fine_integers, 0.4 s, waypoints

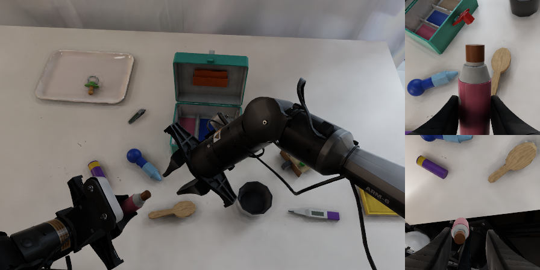R 200 62 190, -12 62 -78, -63 -65 -42, 33. L 156 161 142, 53 -47 -70, -81 -54 -25, 29. Camera 6 10 693, 50 2 -87, 5 -100 1
19990,6230,19044,-23870,7976,4309,3300,15607,16073,14222,23808,-14321,11391,2871

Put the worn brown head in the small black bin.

19425,8351,19464,-23196,8463,4855,3212,15704,15964,14362,23741,-14286,11512,0
